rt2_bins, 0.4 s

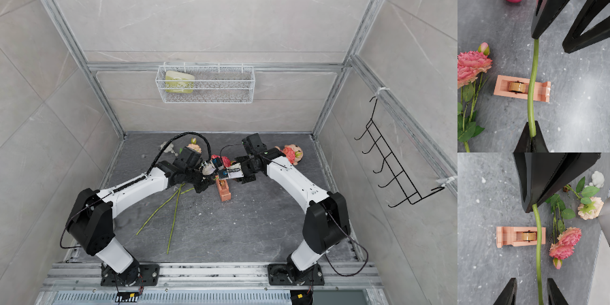R 332 -79 183, 26 51 -82, 86 27 44, 33. L 316 14 151, 27 -57 -77, -91 -43 1, 4. Camera -138 -49 895, 64 -1 -77, 0 -100 1

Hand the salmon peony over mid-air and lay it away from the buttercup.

0 132 132 112 129 128 129 208 128 128 128 128 128 128 251
